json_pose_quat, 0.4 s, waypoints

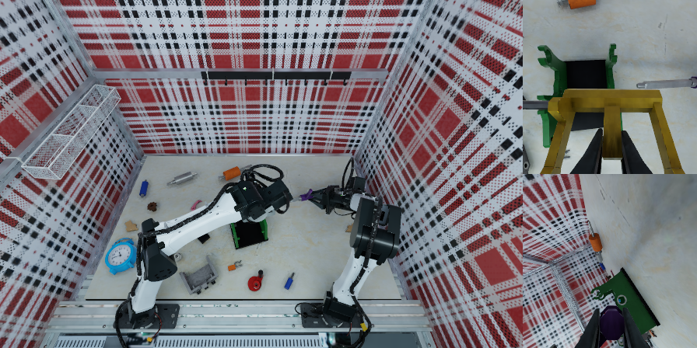R 414 -281 97, 46 81 -36, -47 -13 -88, 20. L 290 -58 212, 57 1 -82, 20 -97 12, 16. Camera -124 -71 879, 65 0 -76, 0 -100 0
{"right": {"position": [0.414, -0.281, 0.097], "rotation": [0.563, -0.749, 0.347, -0.048], "gripper": 0.020}, "left": {"position": [0.290, -0.058, 0.212], "rotation": [0.028, 0.947, 0.113, 0.298], "gripper": 0.016}}

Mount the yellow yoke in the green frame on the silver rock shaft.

{"right": {"position": [0.420, -0.270, 0.062], "rotation": [0.557, -0.753, 0.347, -0.052], "gripper": 0.000}, "left": {"position": [0.290, -0.025, 0.227], "rotation": [0.028, 0.947, 0.149, 0.282], "gripper": 0.000}}
